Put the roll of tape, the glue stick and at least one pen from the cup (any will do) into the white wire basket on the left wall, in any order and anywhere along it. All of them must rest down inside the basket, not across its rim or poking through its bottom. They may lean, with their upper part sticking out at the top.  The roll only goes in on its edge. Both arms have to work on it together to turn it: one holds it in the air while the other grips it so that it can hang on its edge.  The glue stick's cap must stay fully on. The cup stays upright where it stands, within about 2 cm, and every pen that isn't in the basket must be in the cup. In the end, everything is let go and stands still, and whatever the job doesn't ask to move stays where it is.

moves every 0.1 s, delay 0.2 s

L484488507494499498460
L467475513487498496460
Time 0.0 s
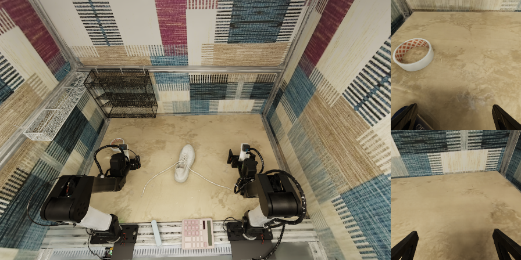C551 R558694371501524597600506497094 L405705370488552585599505510093

L451467522483498495466
L447468523481500494486
L449493515476503493493
L452516509472504492500
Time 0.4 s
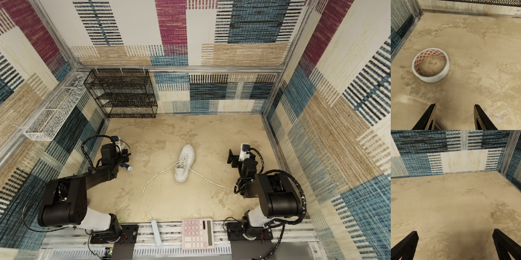C551 R558694371501524597600506497094 L392695378485558580599503516044

L459525505473504492500
L466520504478504492500
L476510503484504494500
L481505502488504495500
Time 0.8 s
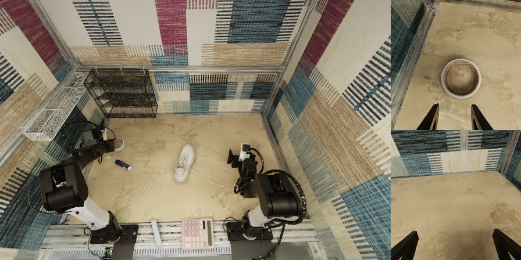C551 R558694371501524597600506497094 L373695386488575565598501518040

L491504498492504497500
L497503496495503498500
L501502496497502498500
hold
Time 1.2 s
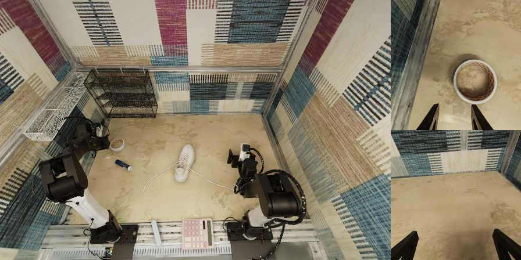C551 R558694371501524597600506497094 L367697388491582557599499516040

hold
L499498500
L499498501
L498497501
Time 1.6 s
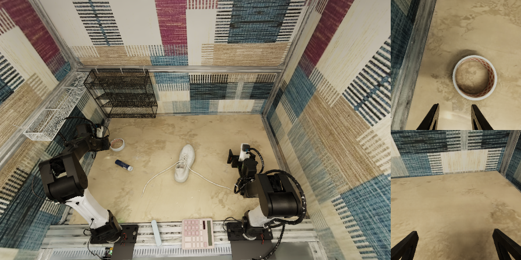C551 R558694371501524597600506497094 L368698387493583556599498516040

L498497501
L498497502
L498497502
L497497502
L497497502
L497497502
L498497501
L498498501
L498498501
L498498501
L498498501
L498498501
L498498501
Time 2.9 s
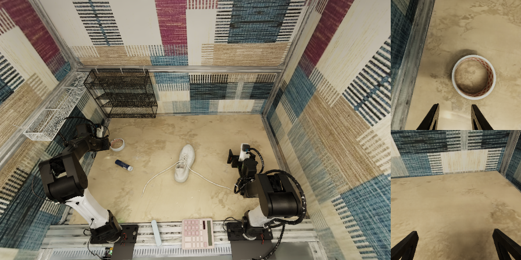C551 R558694371501524597600506497094 L368698387493583555599498515040

L498498501
hold
hold
hold
hold
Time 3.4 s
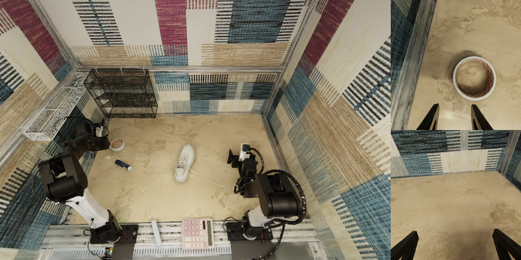C551 R558694371501524597600506497094 L367697387494583556599498515040

L499510506
L497518512
L496525517
L495525521
L495519523503500502500
L496513523505500502500
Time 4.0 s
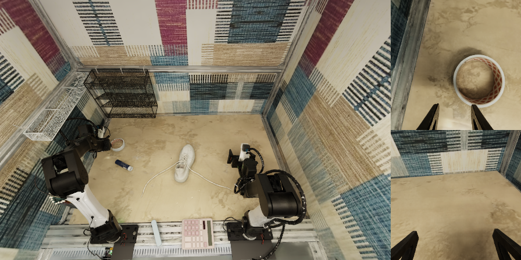C551 R558694371501524597600506497094 L366705389495585553599497515040

L497508521505500502500
L498503516504500502500
L499502515504500502500
L500502513504500502500
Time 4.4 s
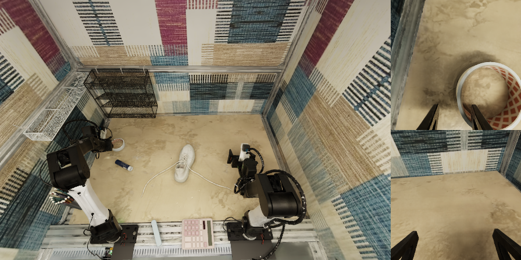C551 R558694371501524597600506497094 L365711392495585553599497515040

L500504512503500502500
L500505512
L500505512
L501505511
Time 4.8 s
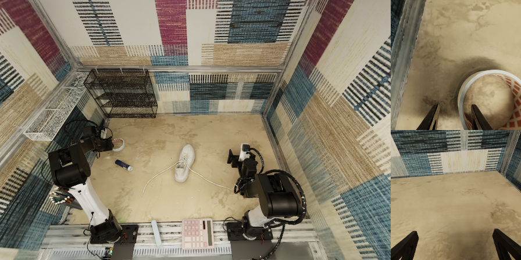C551 R558694371501524597600506497094 L364713395494584554599497515040

L502505510
L502503508
L503502506
L503500505
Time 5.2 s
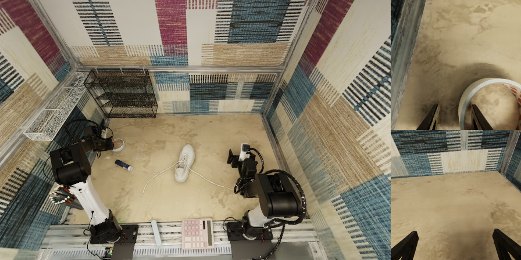C551 R558694371501524597600506497094 L363715397494584554599497515040

L503500504
L503500504
L503500504
L503500504
L503500504
L503500504
L501501502
hold
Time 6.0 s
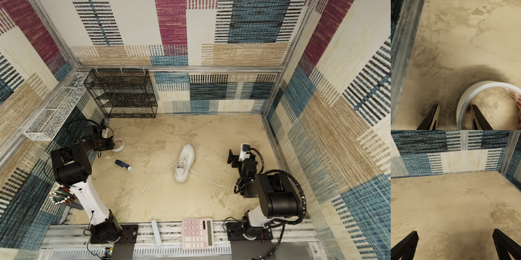C551 R558694371501524597600506497094 L364715398494583555599498514040

L498502499
L498502499
L499502499
L499502499
L498501499
L499502499
L499502499
L499501499
L499502498
L499502498
L499502498
L499502498
L499502498
L499502498
L499502498
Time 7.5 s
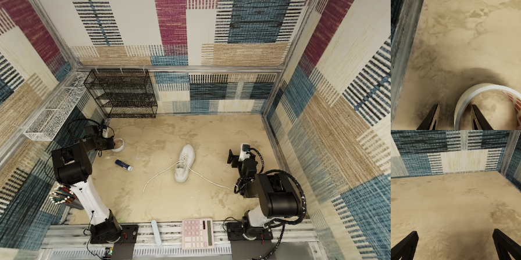C551 R558694371501524597600506497094 L364714399494583556599498514040

L500502498
R492478498496497505472 L500502498500499499460
R483457496492494510472 L500502498500499499460
R476436495490492515485 L500502498499499499483
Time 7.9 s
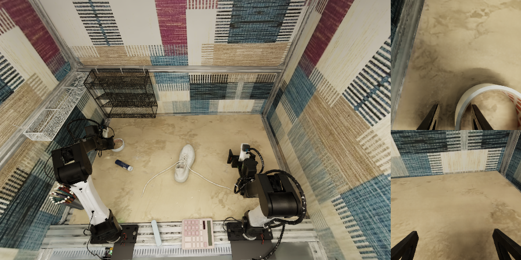C551 R558695370501525597600506497087 L364714399493583556599498514029

R471439493484490517500 L501502498499499499494
R465467488473488518500 L500502498499499499495
R460484485468487518500 L500502498499500499495
R449492484469487518500 L500502498
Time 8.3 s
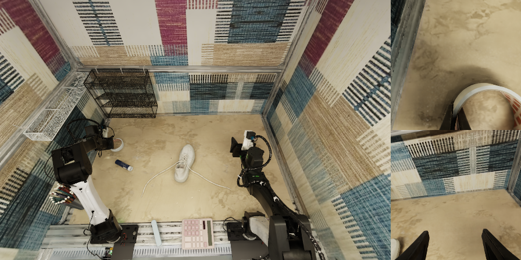C551 R554667372493517598599516504066 L364714399493583556599498514006

R441490484473488518500 L501502498
R434494487476490518500 L503478498
R433497491477492517500 L505455497
R434497494479494516500 L516436493500500496495
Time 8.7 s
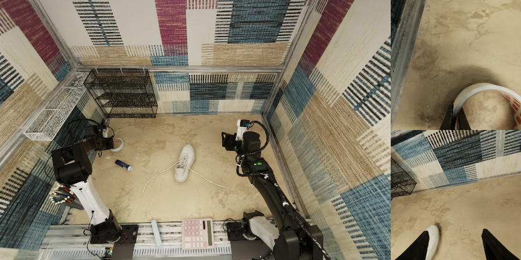C551 R539655370475535590593534513066 L364714399493583556599498515006

R436491496482495515500 L527418491503500494495
R437486498484496515500 L544416486505500491495
R437482498485497516500 L555425482505500487495
R436482499486497516500 L563438477503500484495
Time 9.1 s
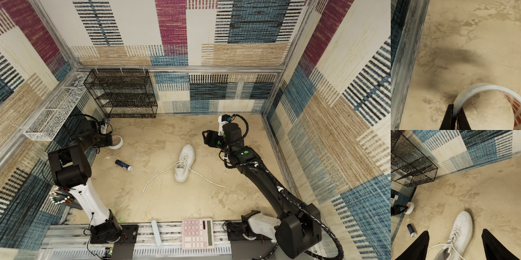C551 R512652368454547576583553517066 L367702397495584554599496515006

R436482499486496516500 L565449473501500482495
R435482499486495515500 L566455470500500481495
R434480498486494516500 L566456468500500481495
R431479497486493516500 L565455468500499481495
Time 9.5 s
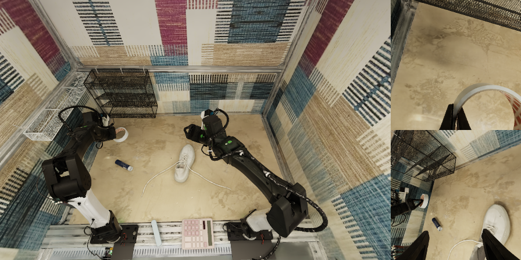C551 R490647369442548566573567515066 L385682394505580559598484514006

R431480496485493516500 L565454468501499481495
R438482496486494514500 L564454468501499481495
R446485495487494513500 L563455469500499481495
R460488494490495510500 L555459471500499482495
